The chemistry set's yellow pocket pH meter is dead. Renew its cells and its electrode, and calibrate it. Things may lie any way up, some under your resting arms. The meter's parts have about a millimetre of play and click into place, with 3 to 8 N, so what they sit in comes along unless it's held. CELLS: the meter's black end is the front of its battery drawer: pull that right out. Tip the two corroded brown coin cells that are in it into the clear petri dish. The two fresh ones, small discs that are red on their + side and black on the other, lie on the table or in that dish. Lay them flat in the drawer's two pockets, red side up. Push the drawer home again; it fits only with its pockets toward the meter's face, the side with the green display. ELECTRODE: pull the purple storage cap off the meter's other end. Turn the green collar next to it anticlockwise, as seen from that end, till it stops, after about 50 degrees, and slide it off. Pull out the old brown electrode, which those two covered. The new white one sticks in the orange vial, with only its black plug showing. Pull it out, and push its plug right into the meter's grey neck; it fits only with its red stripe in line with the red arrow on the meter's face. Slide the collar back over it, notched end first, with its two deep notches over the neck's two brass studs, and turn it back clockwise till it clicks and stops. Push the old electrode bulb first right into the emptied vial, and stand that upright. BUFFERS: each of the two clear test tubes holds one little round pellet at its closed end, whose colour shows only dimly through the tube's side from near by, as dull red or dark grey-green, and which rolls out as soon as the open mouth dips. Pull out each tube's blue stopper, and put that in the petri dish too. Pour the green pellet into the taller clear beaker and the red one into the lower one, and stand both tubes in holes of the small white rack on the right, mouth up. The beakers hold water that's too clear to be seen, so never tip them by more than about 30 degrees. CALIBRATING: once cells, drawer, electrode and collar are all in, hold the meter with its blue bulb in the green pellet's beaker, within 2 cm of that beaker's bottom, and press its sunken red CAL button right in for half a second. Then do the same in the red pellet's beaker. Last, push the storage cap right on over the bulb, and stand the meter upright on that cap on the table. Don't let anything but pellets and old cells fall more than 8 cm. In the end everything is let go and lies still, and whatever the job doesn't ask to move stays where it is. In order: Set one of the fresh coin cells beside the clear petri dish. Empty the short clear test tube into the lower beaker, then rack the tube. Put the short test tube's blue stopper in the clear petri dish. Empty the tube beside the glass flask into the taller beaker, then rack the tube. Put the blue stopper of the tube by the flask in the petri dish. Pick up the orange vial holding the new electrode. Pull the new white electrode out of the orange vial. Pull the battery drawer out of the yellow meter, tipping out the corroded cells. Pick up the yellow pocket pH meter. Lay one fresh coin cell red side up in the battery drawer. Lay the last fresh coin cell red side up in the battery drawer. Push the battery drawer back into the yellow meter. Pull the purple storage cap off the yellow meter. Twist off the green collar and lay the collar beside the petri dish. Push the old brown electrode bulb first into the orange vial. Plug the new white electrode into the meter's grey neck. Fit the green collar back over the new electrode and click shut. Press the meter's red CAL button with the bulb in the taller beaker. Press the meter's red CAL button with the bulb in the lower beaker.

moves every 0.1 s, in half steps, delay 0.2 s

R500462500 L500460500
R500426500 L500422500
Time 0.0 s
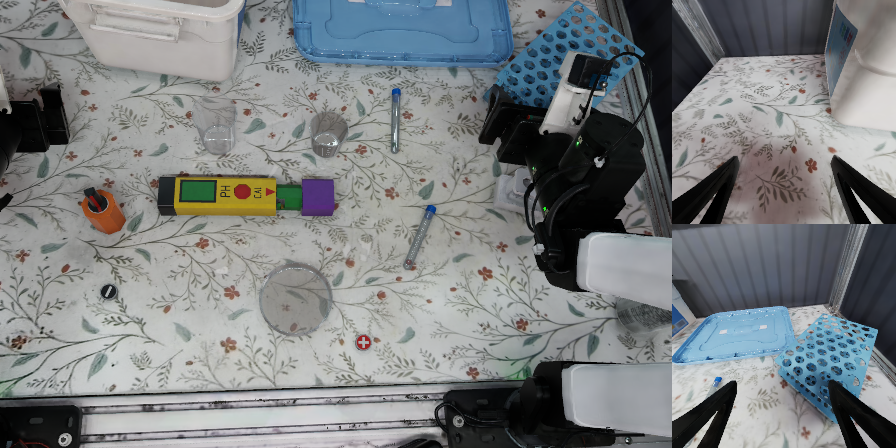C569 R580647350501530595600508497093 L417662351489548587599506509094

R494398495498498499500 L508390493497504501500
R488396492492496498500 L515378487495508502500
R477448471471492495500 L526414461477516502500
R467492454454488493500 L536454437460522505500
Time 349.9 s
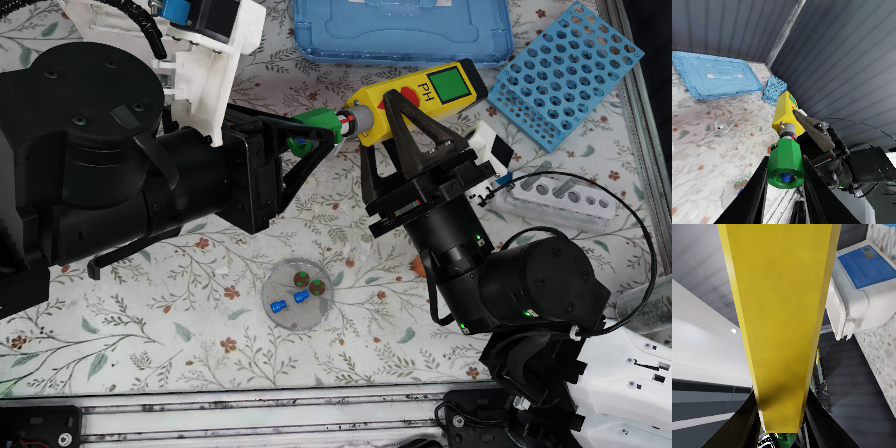C569 R520603313450478584459591500035 L508597304576537553564444447031

L517498506
L517496506
R500496500 L517494506
R500494500 L513492502
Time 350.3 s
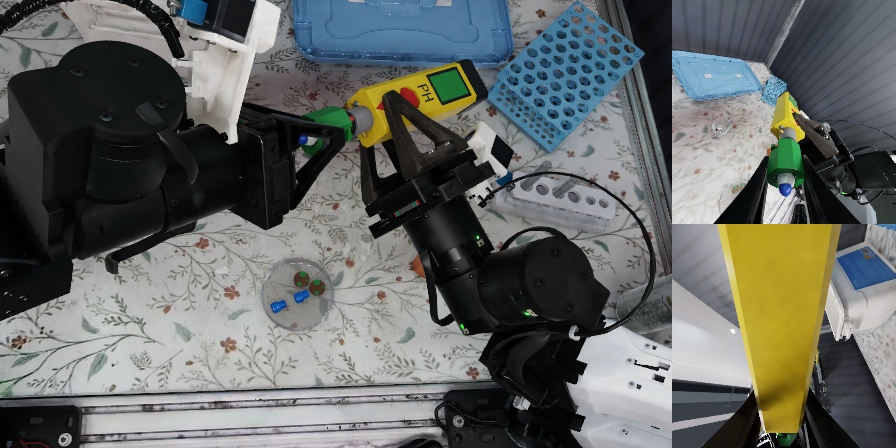C569 R521603313450478584459591500035 L510598305577537552564444447031

R500492500 L506490501
R498492499 L503488499
R498492499 L503488499
R498492499 L503488499
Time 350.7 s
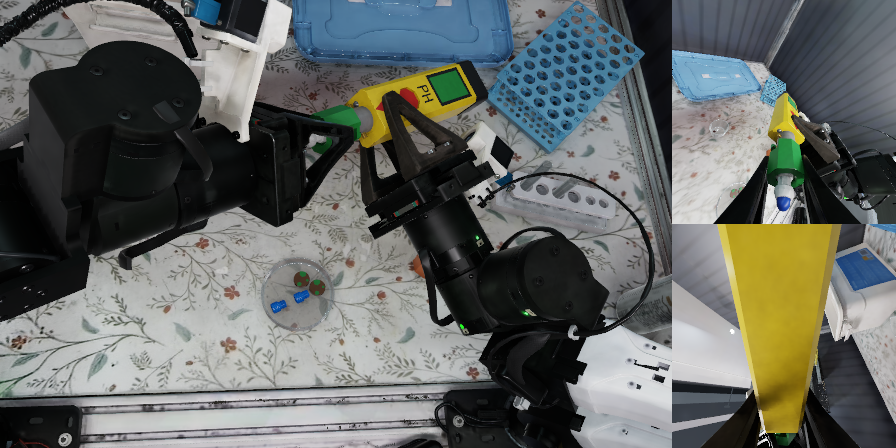C569 R521603313450479584460592499035 L512599306577537552563444447031

R498492499 L503488499
R498492499 L501490498
R498494499 L498492499
L498496499
L497496501
hold
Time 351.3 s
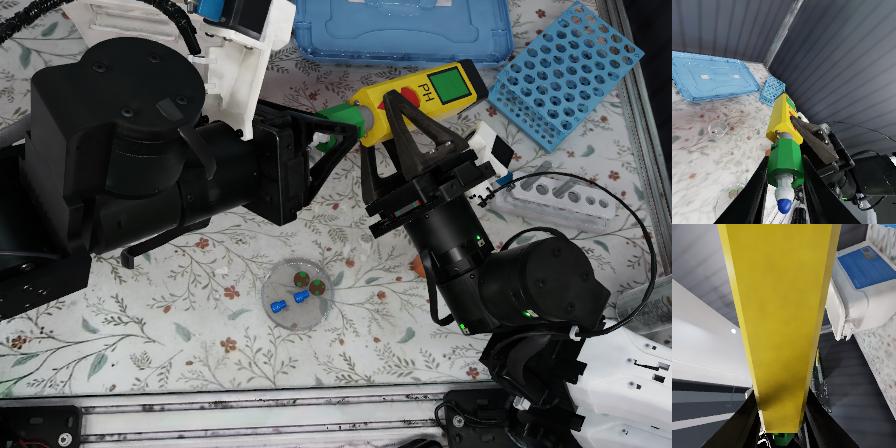C569 R521603313450478584459591500035 L512598306577537552563444447031

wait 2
L504500504
L512504508
L516506512
L520508514
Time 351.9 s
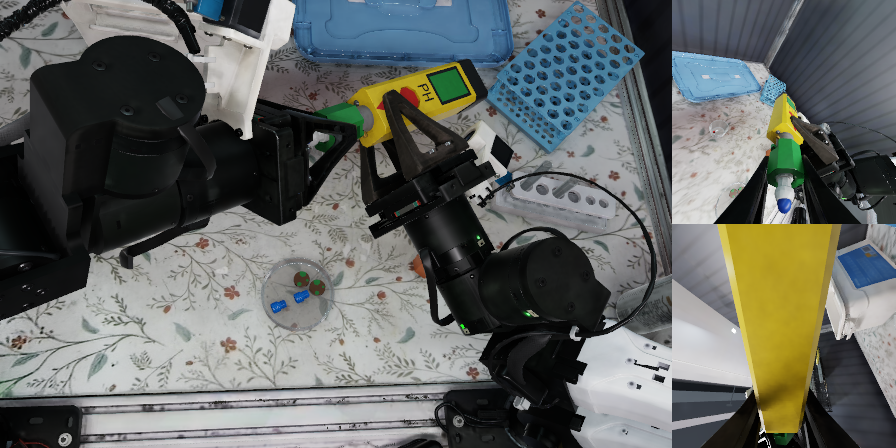C569 R520603313450478584459591500035 L512598306577537552564444447031

L516506512
L516504512502500496490
L516504512
L518506513
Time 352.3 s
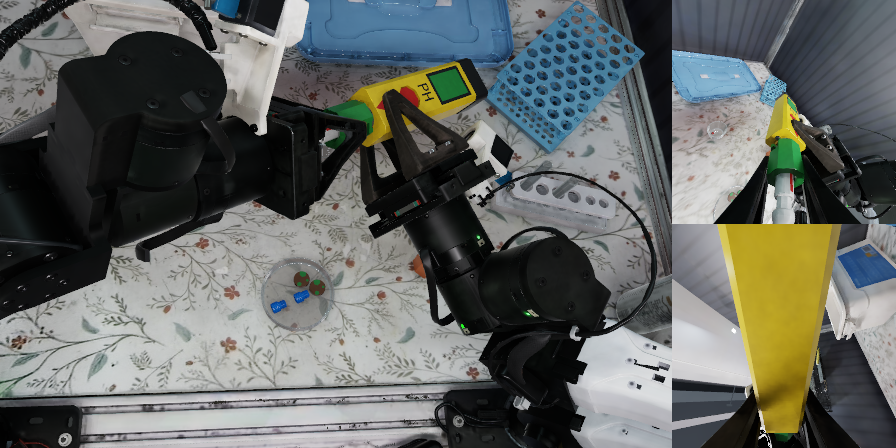C569 R520603313450478584459591500035 L514599308576538552564444447031

L513504511
L510504507
L508504506512504504490
L508504506521510511490
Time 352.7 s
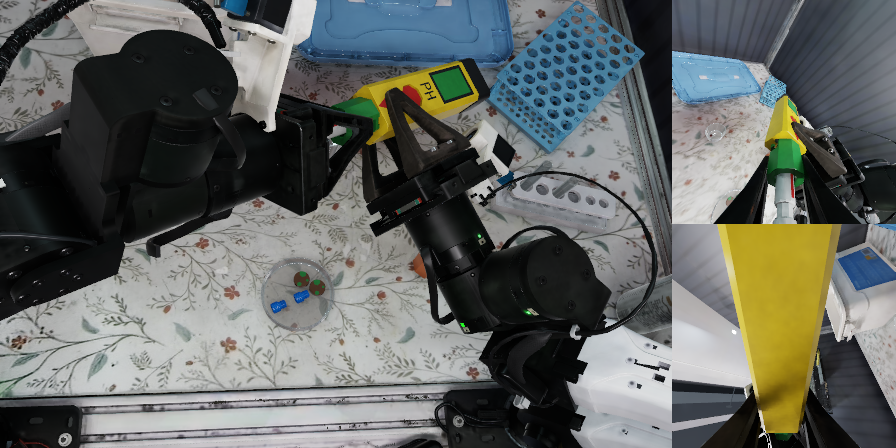C569 R521603313451478584459591500035 L516599309576537553564444447031

L510504507531514518490
L511506505538516523490
L508506506551522532490
L508506506563528540490
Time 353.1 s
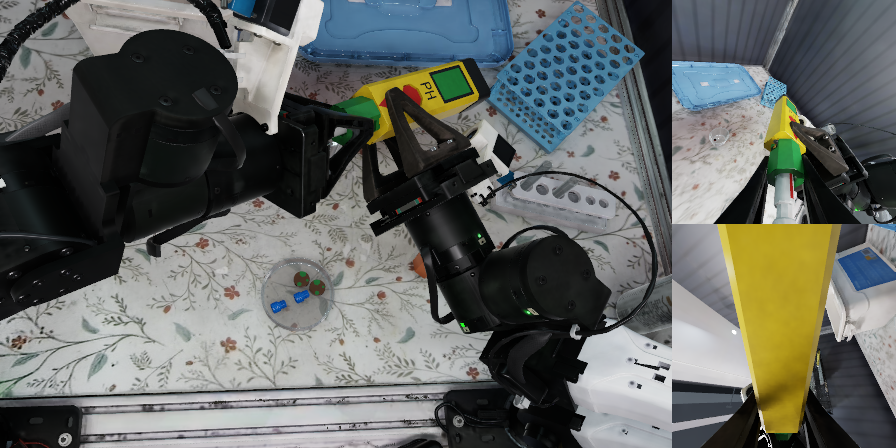C569 R521603313451478584459591500035 L516599309576537553564452441031

L509506504571532546490
R497502496 L509506504575534551490
R497502496 L510506503577536552490
R497502496 L510506503579538553490
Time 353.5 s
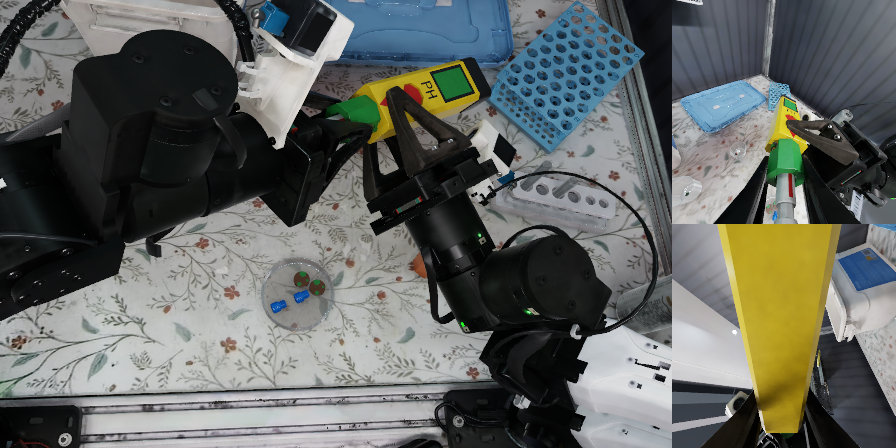C569 R521602314452478585458591500035 L516599309576537553563476426031

R497502496 L510506503557528537490
R497502496 L510506503538518523490
R497500496 L510508503521510512490
R497502496 L510508503513508506490
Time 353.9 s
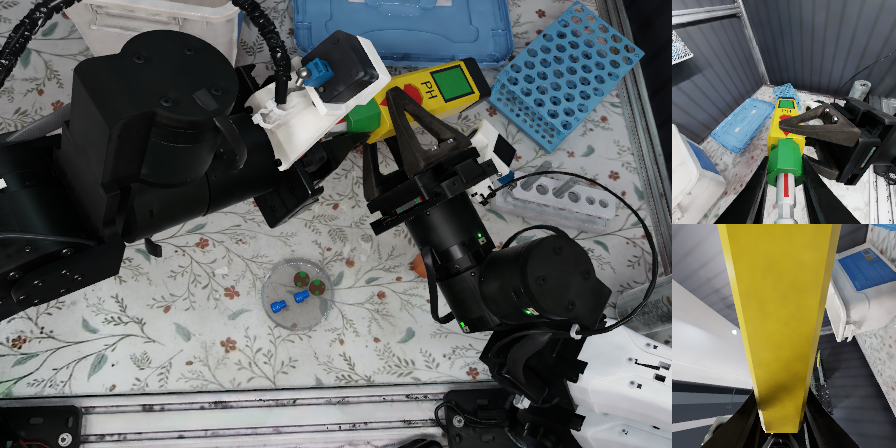C569 R521602314452478585458591500035 L516598308576537553550519416031

L510508503507506504490
L510508503507504504490
L510506503507504504490
R496502498 L510508503505504503490
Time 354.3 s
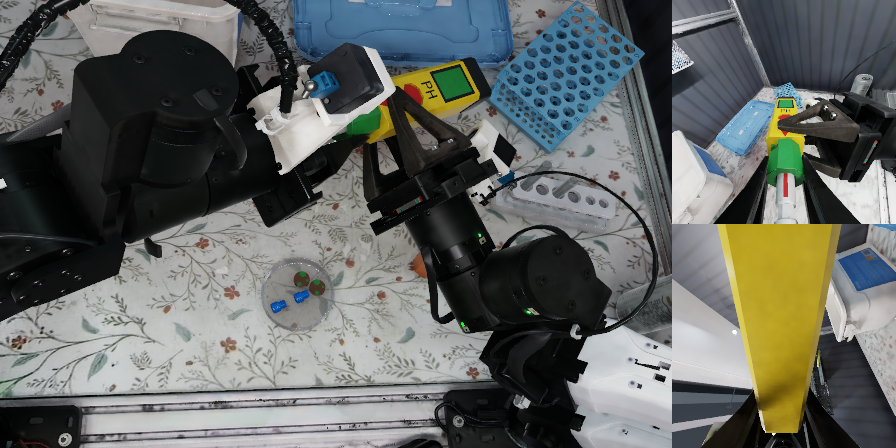C569 R521602314452478585458591500035 L516598308576537553548524415031

R496502498 L508508502505504503490
R496502498 L508508502505504503490
R495502497 L504504500504502502490
R495502497 L500500500500500500490
R495502497
R496502498
R496502498 L500500500500500500525
R496502498 L500500500500500500525
R496502498 L500500500500500500522
R510504507499508502490
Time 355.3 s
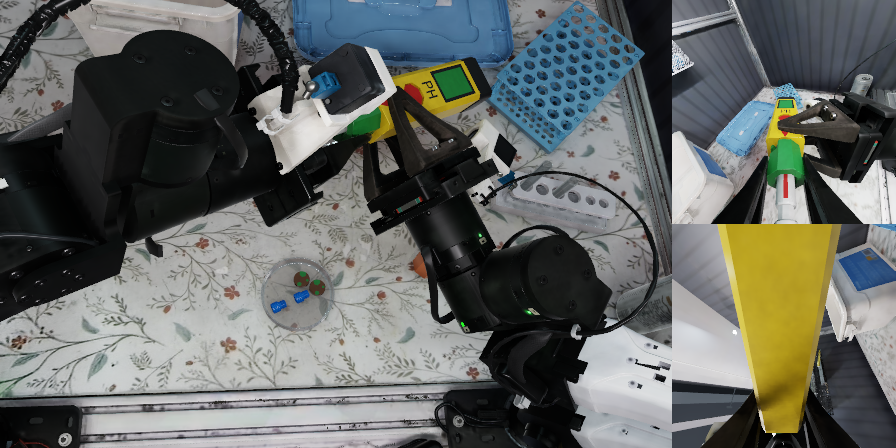C569 R520602313450477583458591500035 L517598308576537553547524415043

R518504513497514501490 L498496499
R518504513497514501490 L498496499
R519502512499512502490 L498496499
R513502509499510502490 L484488488
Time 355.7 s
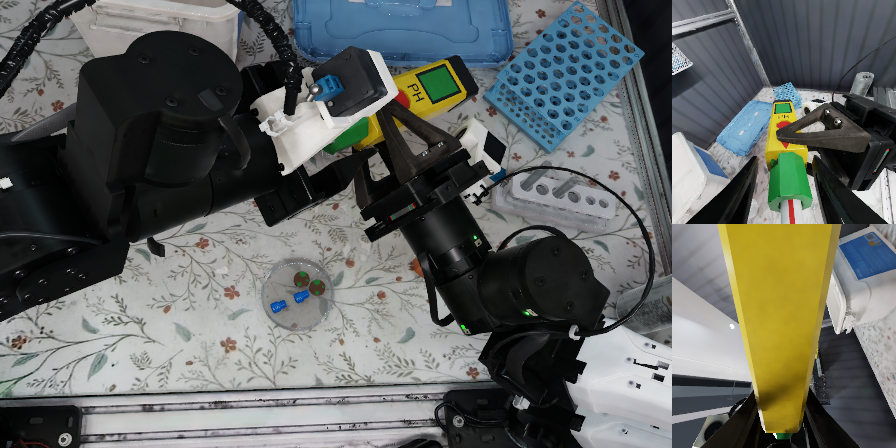C569 R519602312446477581459591499035 L517599309576537553547525415055

R511502505499506502490 L469482478
R507502504 L469482478
R504504502 L461486474
L461504474496500504500
